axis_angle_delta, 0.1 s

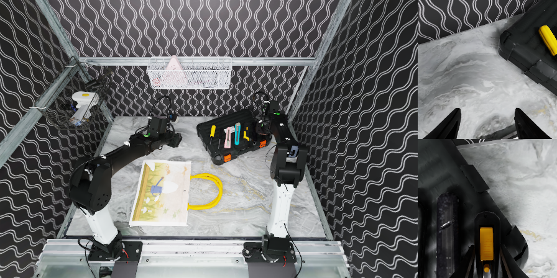R 565 -358 97, 50 -6 -87, -14 -99 -1, 27. L 481 107 152, 69 -28 -67, -38 -92 0, 59. Camera -120 -68 882, 62 1 -78, 1 -100 0

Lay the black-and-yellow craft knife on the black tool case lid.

right position: 0.1 -0.1 -0.2; rotation: -0.69 0.04 0.72 0.5; gripper: 0.0
left position: 0.0 0.0 0.0; rotation: 0.59 0.45 0.67 0.1; gripper: 6.0
